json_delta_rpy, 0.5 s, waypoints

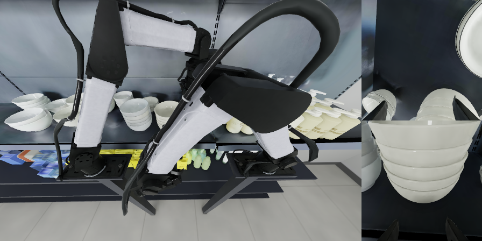R 107 49 41, 97 4 -24, 4 -100 1, 53. L 280 -38 133, 30 8 -95, -89 -33 -31, 74. Camera -169 8 394, 74 -2 -67, -2 -100 1

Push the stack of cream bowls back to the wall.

{"right": {"position": {"x": 0.0, "y": 0.2, "z": 0.3}, "rotation": {"roll": 0.0, "pitch": -0.1, "yaw": 0.1}, "grip": 0.57}, "left": {"position": {"x": 55.2, "y": 98.9, "z": 38.0}, "rotation": {"roll": -3.3, "pitch": -0.7, "yaw": 16.6}, "grip": 0.82}}
